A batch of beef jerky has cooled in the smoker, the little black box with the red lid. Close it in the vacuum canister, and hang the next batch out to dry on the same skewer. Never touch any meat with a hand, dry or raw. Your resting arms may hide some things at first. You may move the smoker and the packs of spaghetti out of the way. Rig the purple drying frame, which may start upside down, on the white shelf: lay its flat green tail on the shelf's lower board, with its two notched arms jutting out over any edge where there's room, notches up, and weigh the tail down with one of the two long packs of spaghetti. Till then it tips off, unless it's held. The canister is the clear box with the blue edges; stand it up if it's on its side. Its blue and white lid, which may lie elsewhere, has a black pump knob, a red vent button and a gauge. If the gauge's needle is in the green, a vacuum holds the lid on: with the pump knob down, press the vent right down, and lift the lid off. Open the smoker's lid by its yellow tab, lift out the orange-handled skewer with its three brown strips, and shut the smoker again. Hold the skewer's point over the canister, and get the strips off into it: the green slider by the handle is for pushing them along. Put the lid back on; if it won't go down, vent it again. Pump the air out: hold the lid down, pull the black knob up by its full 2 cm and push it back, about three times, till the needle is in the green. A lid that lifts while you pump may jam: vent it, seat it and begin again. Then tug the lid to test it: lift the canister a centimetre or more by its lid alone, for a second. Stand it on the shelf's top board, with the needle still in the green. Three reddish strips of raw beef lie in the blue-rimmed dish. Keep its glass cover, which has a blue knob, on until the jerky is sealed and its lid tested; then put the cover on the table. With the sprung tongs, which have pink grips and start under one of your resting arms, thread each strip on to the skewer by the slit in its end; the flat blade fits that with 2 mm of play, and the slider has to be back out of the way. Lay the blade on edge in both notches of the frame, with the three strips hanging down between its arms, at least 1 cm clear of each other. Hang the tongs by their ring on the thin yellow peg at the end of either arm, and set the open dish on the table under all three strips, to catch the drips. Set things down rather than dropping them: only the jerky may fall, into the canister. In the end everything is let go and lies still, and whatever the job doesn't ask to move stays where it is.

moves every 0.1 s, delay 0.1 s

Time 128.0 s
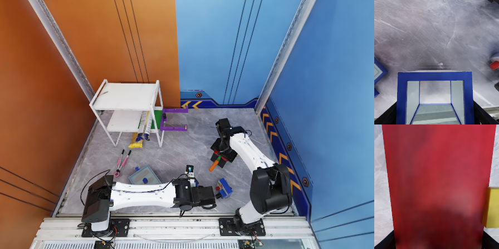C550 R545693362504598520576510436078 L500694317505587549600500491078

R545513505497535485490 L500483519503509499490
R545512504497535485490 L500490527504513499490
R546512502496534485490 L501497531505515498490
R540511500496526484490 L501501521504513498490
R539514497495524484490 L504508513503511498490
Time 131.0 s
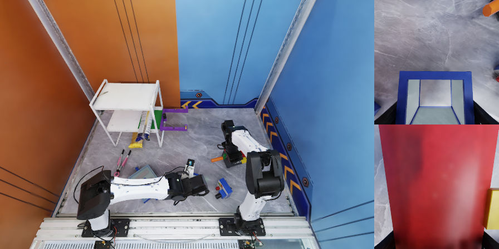C550 R561704366522597510527504404078 L500700330516582554596498474078

R505502493497499497490 L497506496498501502490
R503502495498499498490 L497506497
R502502496 L497506497
R502502496 L497506497
R502502496 L497506497
R502502496 L497506497498501502490
R501502496 L497506497498501502490
R501502496 L497506497498501502490
R501502496 L497506497498501502490
R501502497 L497506497498501502490
R501502496 L497506497498501502490
R501502497 L497506497498501502490
R501502497498499499521 L497506496498501502521
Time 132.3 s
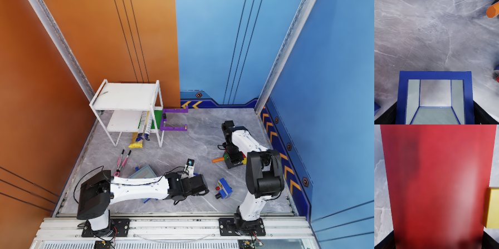C550 R562705365524597509527502404078 L500700330516583554596498474078

R501502497498499499521 L497506496498501502521
R498492496498499499519 L495498492498501502519
R487481502501499504500 L498480491
R482462501502498505500 L499458485503499497500
R478444501503497505500 L499441479503498496500
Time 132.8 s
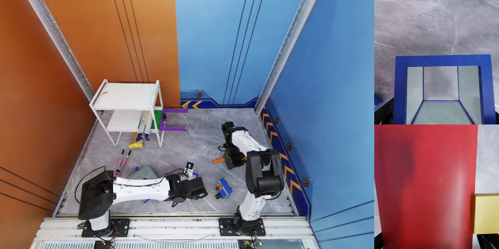C550 R565704363530595505527496404097 L497705326511587549596504471097

R480444504506496505500 L509431490506500491500
R483451506509494505500 L517430505508502488500
R487462506510493505500 L523440520509505488489
R488467509510491505500 L528447529510509489489
R487470513511492506500 L526454529510508490493
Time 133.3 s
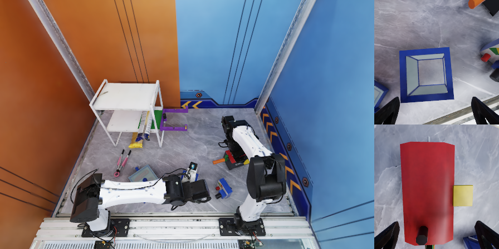C550 R565692361534594506531495405097 L501691321518585549593501465090

R488466516514490506493 L532455530511511488490
R489461517516487505493 L538456530511513487490
R489460518517486505495 L540457531511514486495
R491456519519483503495 L544458535513516484490
R493455521521480502495 L546460536514518483491
